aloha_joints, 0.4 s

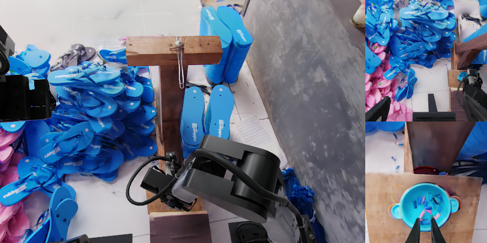R joints 61 126 45 0 17 54, 193 10 142, 31 0 -95, 8 -100 3, 12. L joints 13 77 98 -85 6 11, 271 285 579, 45 0 -89, 1 -100 1, 92. Camera 23 41 951, 46 -9 -88, -10 -99 5
[0.228, 1.349, 1.710, -1.485, 0.109, 0.191, 1.00, 1.059, 2.202, 0.790, -0.007, 0.288, 0.949, 0.13]

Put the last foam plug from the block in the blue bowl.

[0.228, 1.349, 1.710, -1.485, 0.109, 0.191, 1.00, 1.052, 2.241, 0.815, 0.022, 0.304, 0.984, 0.10]
